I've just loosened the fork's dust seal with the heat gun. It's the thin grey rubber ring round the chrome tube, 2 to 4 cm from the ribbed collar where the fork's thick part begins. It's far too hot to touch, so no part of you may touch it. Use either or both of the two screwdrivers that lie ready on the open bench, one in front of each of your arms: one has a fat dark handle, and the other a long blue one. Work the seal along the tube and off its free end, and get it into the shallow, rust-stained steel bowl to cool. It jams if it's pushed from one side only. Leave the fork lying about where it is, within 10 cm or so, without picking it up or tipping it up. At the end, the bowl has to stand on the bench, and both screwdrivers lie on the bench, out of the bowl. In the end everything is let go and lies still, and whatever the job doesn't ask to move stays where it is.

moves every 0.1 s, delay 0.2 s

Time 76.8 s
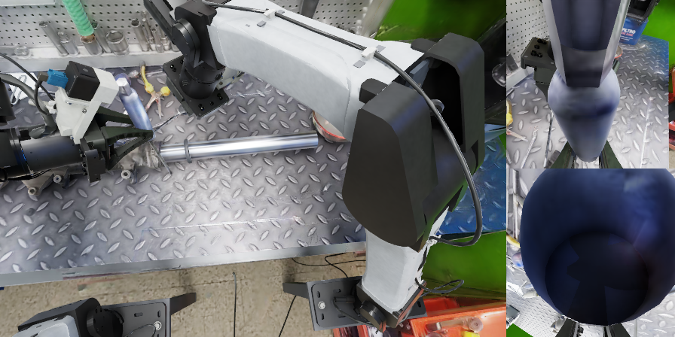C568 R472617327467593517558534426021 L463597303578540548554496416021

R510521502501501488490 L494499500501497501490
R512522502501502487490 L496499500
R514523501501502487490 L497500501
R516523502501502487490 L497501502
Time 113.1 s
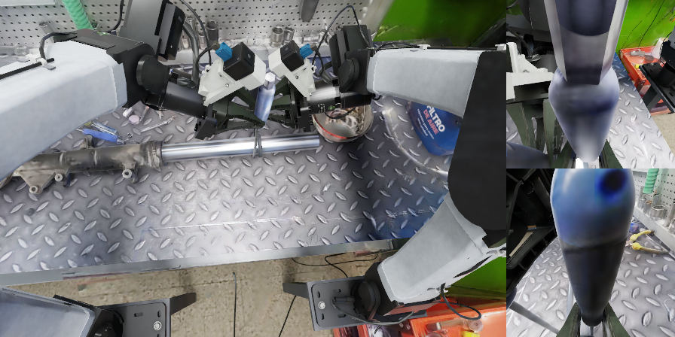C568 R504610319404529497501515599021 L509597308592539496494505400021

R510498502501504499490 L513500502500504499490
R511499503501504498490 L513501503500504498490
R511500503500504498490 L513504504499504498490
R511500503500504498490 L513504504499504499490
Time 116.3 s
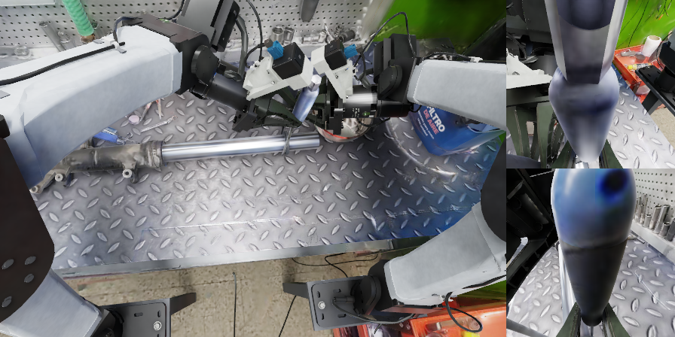C568 R519608321405529514519516597021 L525597309591538484479508402021

R501500503
R501499503
R500497502
R499497502
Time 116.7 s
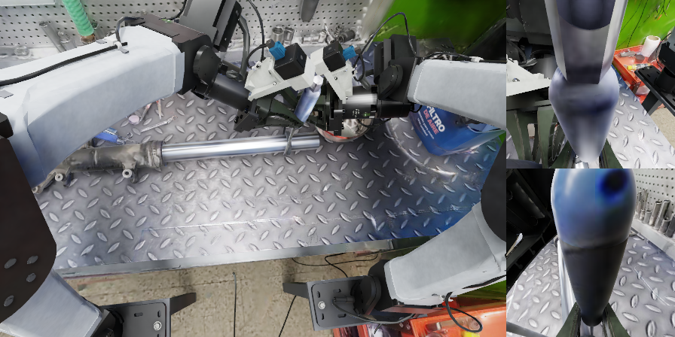C568 R519609321406531514520516597021 L525597308591538484479508403021

R499497502
R499497501
R499498501
hold
hold
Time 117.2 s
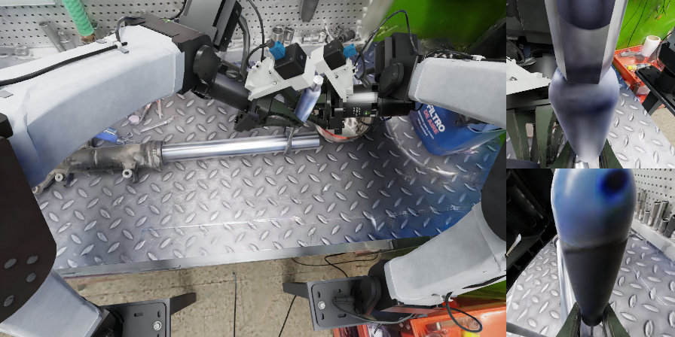C568 R519609322406531514520515597021 L525597309591538484479509403021

hold
R500499499 L501500500
R501499499500501501490 L502500500
R502499500 L503500500
R504500499 L504500500499501500490
R506500498500502501490 L505501500
R507500499500503501490 L506501499
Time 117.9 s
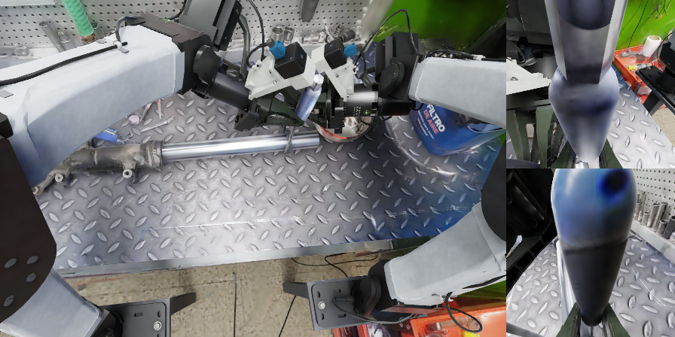C568 R520608322406531515520515597021 L525597309591537484479510403021

R507501498 L506501499500501500490
R506501496499502500490 L506501499
R506501495499502500490 L506502499499501500490
R507501496499503500490 L506502499
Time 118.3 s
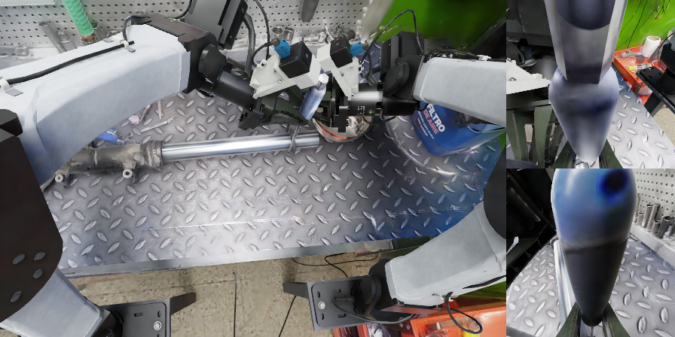C568 R522608323406530517522514596021 L527596309591537483477511403021

R508501496499503500490 L507502499499502500490
R507502494498503500490 L507502498
R506502494499503500490 L505502498
R506502493499503500490 L505502498499501501490
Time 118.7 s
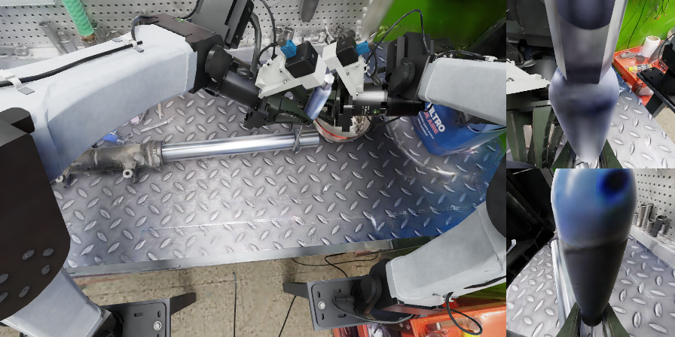C568 R524608324407530519524514596021 L529596309591536482476511403021

R507502494498503500490 L506502498
R508503494498503500490 L507502498499502501490
R507503494498503500490 L506503498
R507503494498503499490 L506504498
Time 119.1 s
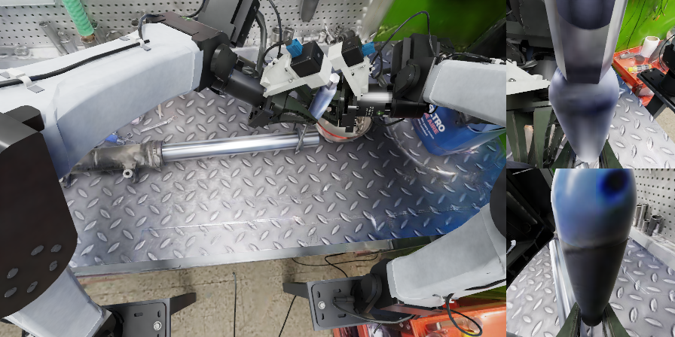C568 R526608324407529522527514595021 L531596309591536481475512404021

R508503494498503499490 L506504497499502501490
R507504493498503499490 L506504497
R507504493498503499490 L506504498
R506504493498503499490 L505504497499502501490
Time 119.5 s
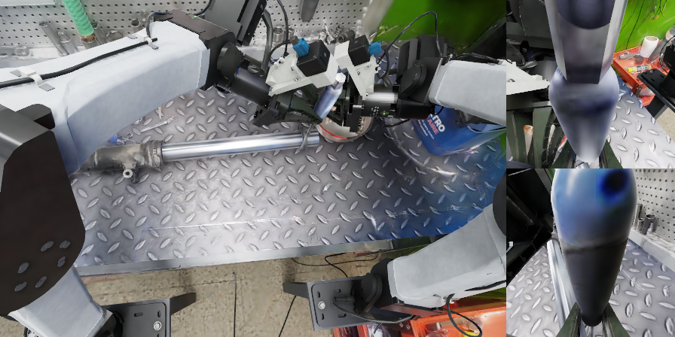C568 R528607325407529524529515595021 L533596309591536480474513404021

R506504493498503499490 L505504497
R504505493498502499490 L504504497
R503505493 L502504497
R503505493 L502504497
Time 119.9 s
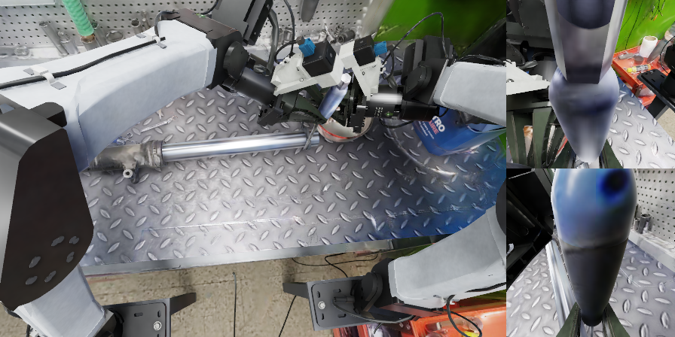C568 R530607325408529526531515594021 L535596309591536479472513405021

R502505493 L501504497
R502505493 L501504497
R502505493 L501504497
R501505493 L501504498
R501505494 L501504498
R500505496 L500503499
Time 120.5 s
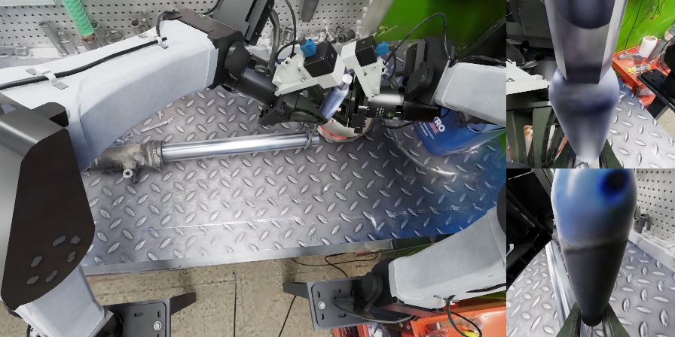C568 R530607324408529527532515594021 L535596309591536478472513405021

R500504498 L499502500
R500503499
R500503499
R500502500
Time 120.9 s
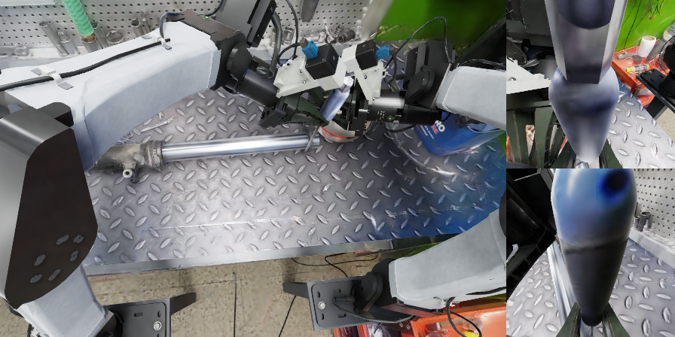C568 R530607323408529527532515593021 L535596309590536478471512405021

hold
hold
hold
hold
